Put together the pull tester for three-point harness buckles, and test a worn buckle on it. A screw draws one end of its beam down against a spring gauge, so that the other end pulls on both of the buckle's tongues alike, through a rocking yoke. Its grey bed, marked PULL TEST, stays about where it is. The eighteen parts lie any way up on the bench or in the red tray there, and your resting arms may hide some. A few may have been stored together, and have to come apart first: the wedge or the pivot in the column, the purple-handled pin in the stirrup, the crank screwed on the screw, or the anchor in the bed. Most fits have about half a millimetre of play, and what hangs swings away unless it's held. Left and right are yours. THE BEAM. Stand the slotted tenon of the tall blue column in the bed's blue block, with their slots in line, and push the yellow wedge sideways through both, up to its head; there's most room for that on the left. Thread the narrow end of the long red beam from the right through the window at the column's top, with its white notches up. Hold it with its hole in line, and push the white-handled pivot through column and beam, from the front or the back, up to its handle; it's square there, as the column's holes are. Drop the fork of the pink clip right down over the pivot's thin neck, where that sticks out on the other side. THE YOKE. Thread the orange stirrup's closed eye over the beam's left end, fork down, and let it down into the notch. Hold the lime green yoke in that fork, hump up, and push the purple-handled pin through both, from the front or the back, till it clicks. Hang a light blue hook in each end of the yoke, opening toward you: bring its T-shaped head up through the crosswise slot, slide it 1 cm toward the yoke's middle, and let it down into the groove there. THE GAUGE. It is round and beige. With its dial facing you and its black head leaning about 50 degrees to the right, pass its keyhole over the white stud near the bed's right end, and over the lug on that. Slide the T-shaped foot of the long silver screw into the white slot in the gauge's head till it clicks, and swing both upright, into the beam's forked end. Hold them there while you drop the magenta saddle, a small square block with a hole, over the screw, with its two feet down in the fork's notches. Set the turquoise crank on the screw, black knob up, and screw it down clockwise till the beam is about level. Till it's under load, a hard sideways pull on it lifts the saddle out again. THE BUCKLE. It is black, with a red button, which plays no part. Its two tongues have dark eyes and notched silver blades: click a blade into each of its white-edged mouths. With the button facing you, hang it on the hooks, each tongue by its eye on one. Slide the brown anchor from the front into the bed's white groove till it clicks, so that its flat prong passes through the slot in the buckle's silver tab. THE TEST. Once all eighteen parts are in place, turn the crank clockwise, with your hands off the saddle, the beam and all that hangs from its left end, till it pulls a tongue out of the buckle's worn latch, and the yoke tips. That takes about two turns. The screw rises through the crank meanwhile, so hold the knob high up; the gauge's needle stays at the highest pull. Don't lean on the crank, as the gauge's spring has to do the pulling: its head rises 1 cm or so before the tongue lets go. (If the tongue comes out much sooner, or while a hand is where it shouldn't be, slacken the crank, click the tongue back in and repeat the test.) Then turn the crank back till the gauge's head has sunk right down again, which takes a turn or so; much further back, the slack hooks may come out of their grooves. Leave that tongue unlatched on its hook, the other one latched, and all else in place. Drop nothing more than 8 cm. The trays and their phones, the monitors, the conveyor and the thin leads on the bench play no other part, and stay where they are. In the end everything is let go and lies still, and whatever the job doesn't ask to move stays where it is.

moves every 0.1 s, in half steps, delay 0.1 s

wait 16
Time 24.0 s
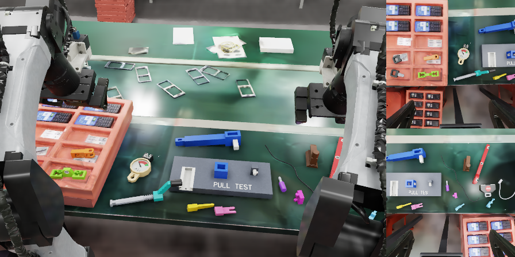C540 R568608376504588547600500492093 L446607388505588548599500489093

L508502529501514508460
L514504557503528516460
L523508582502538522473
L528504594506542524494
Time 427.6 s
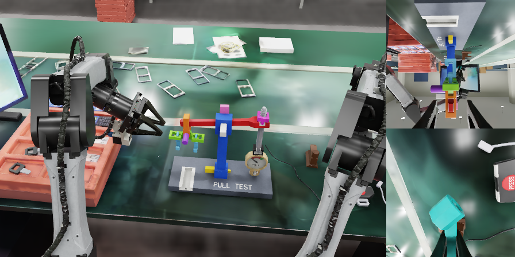C540 R607654415511595529473531409012 L485642410585551490512501599038

R386404522546478529490
R388410518546474527490
R391412517547472523490
R391416511547468521490
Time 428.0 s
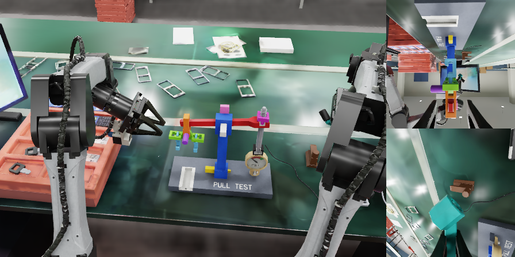C540 R591639414497587549477547415012 L485642410585551489512501599038

R391414511547466519490
R395416511547464519490
R397418507547462517490
R398424503547460517490
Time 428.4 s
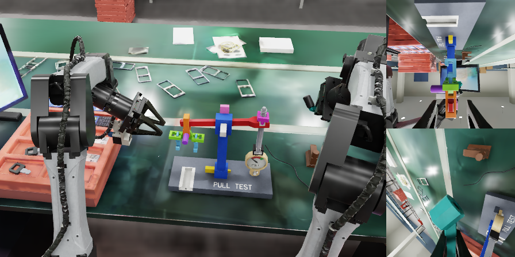C540 R575624412481573566484564425012 L485642410585551489512501599038

R398424497547460517490
R398424495549460517490
R398424493549458519490
R401426487547458523490
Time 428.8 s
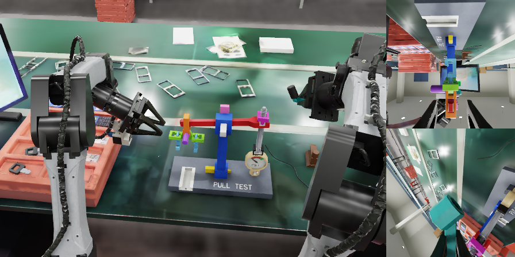C540 R563616408466559574489575435012 L485642410585551489512501599038

R403428485544460527490
R405434480540460533490
R408436474536462537490
R433448485528470528490
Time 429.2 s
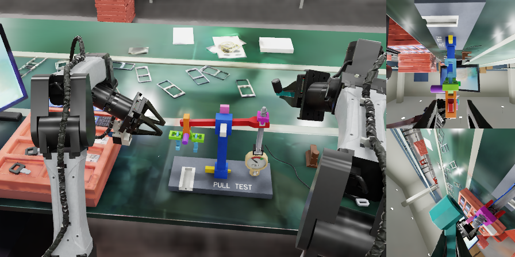C540 R551608403448540576487584447012 L485642410585551489512501599038

R441458484520472533490
R443464482514472537490
R453476485508476531490
R459478485502478534490
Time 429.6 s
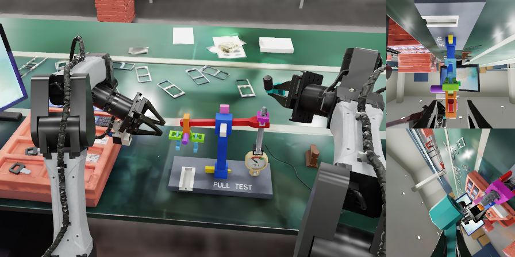C540 R544605400436527572478583449012 L485642410585551489512501599038

R467480488498478536490
R475498490494482534490
R482510495492486528490
R490508499497488518490
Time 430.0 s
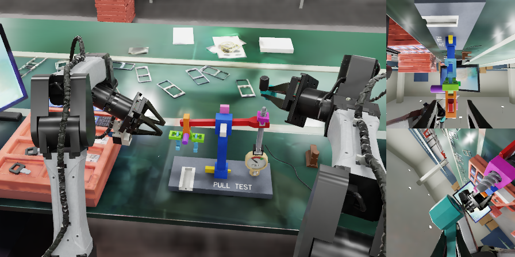C540 R541606398429521567468576443012 L485642410585551490512501599038

R492508503501490510490
R494508506506492504490
R497514508506492502490
R498518506504494502490
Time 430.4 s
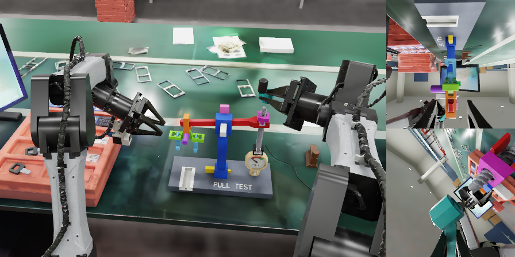C540 R541607398428519567468576443012 L485642410585551490512501599038

R496518506504494504490
R496522506502494504490
R496516506502494504490
R498506506504494502490
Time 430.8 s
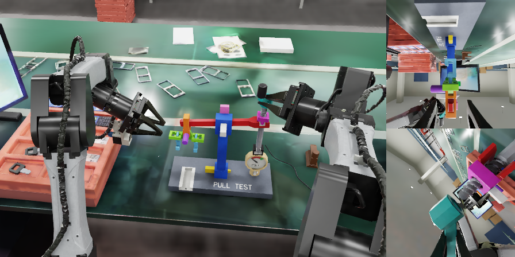C540 R541610398428519566467575442012 L485642410585551489512501599038

R498504506504494502490
R498506506504494502490
R496506506504494502490
R496506506502494502490
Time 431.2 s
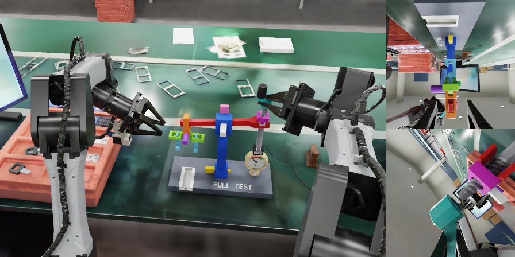C540 R541610398427519566467576443012 L485642410585551489512501599038

R498504504502494502490
hold
hold
hold
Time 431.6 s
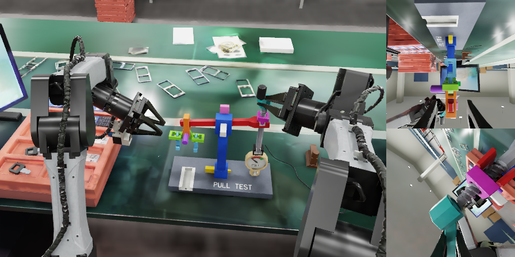C540 R540610398426518565468575443012 L485642410585551489512501599038

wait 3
R500502500
R500504500
R500506500
R500508500
R500512500
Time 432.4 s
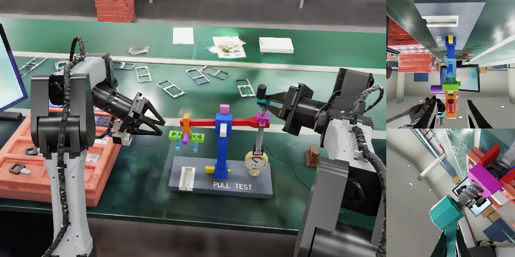C540 R540610398426517564468576443012 L485642410585551489512501599038

R500514500
R500512500
R500508500
R500506500
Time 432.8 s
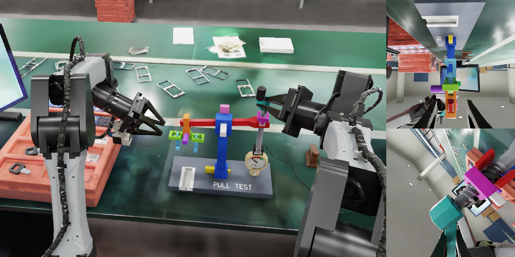C540 R540611398426517564468576443012 L485642410585551489512501599038

R500508500
R500508500
R500508500
R500506500
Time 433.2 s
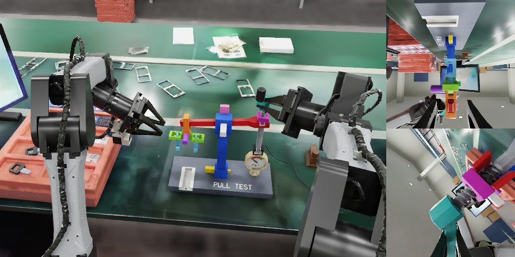C540 R540612398425517564468575443012 L485642410585551489512501599038

R500506500
R502506500
R502506502
R502506502
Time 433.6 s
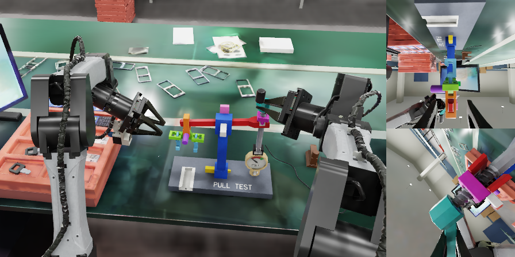C540 R540613398425517564468576443012 L485642410585551489512501599038

R502508502
R500510500
R500510500
R502508500
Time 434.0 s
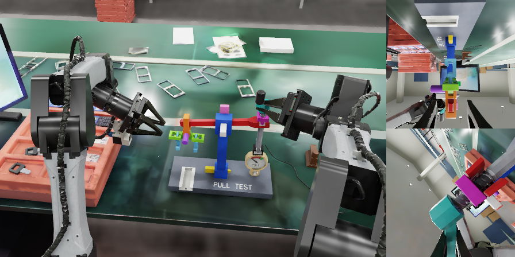C540 R540614398425517564468575443012 L485642410585551489512501599038

R502506502
R502506502
R502508500
R502510500
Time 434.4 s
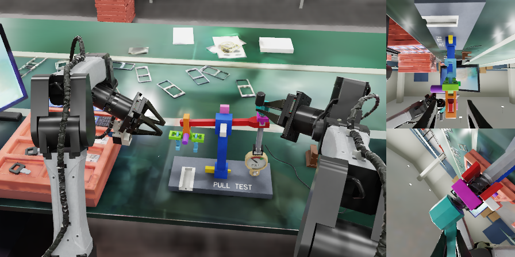C540 R540615398425517564468576443012 L485642410585551489512501599038

R500510500
R502506500
hold
hold
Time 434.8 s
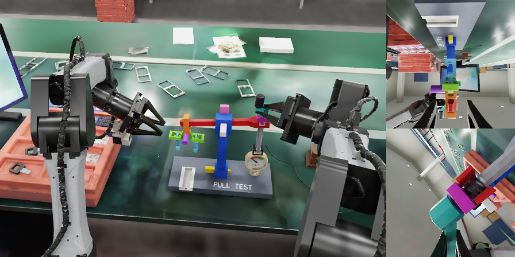C540 R540616398425517564468576443012 L485642410585551489512501599038

hold
R500500500500500500517
R496500500500498500517
R496500500500498500514
hold
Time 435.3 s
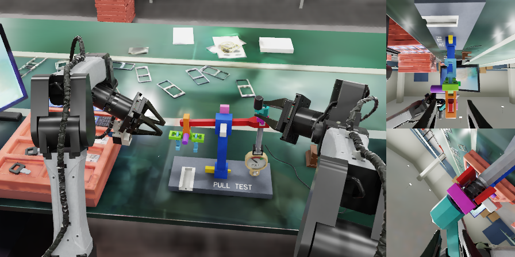C540 R540616398425517564468576443028 L485642410585551489512501599038

hold
hold
R509496491
R519494483
R528492474
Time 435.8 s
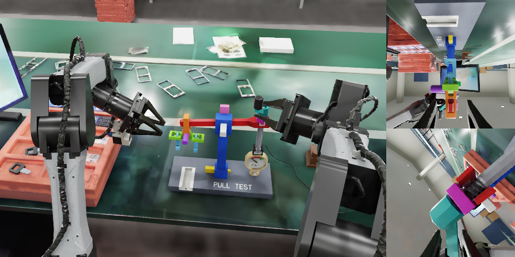C540 R541616397425517564469576443028 L485642410585551489512501599038

R532488468
R528492474494506494511
R521502479489512485511
R519508479484516475506
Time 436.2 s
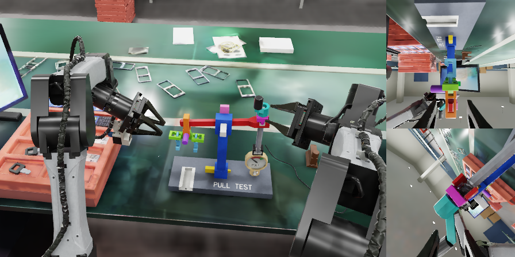C540 R546617394427520565468575442038 L485642410585551489512501599038

R525510480480522467500
R528504476481524457500
R526502468481524451500
R521500461484520445500
